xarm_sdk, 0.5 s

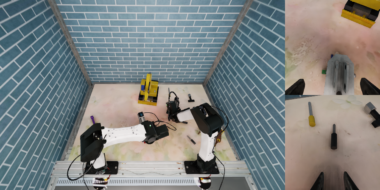R 438 -211 23, 76 -27 -60, -32 -95 3, 34. L 208 56 148, 66 19 -73, 31 -95 4, 92. Camera -130 62 874, 64 -1 -77, 0 -100 1
right.set_servo_cartesian([438.2, -211.5, 22.6, 177.2, -53.4, -16.2])
right.set_gripper_position(313)
left.set_servo_cartesian([208.4, 56.2, 147.9, 177.1, -43.2, 20.1])
left.set_gripper_position(845)

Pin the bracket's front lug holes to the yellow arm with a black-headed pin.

right.set_servo_cartesian([478.2, -226.7, 45.9, 180.9, -59.6, -21.5])
right.set_gripper_position(318)
left.set_servo_cartesian([175.5, 31.2, 109.8, 176.6, -56.1, 16.1])
left.set_gripper_position(850)
